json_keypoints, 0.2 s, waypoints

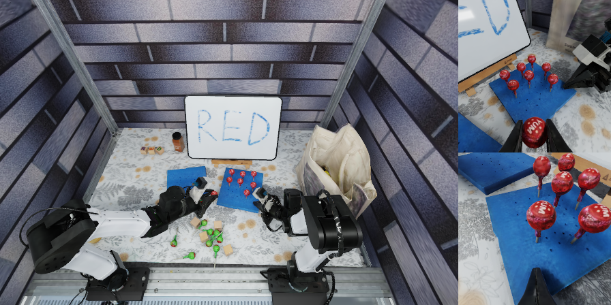R 276 -183 31, 55 67 -50, 79 -61 5, 0. L 263 -12 136, 58 -74 -34, -79 -62 0, 25. Camera -142 -76 873, 64 0 -77, 0 -100 0
{"right": {"points": [210.8, -264.1, 91.0, 268.4, -177.3, 30.6, 284.2, -189.4, 31.6]}, "left": {"points": [193.0, 77.0, 176.9, 245.1, -25.6, 135.8, 280.4, 2.2, 135.9]}}

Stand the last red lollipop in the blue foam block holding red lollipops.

{"right": {"points": [204.0, -264.9, 81.6, 256.6, -178.9, 15.7, 273.0, -191.6, 15.4]}, "left": {"points": [214.3, 41.9, 184.6, 280.8, -56.4, 164.7, 296.4, -43.9, 165.1]}}
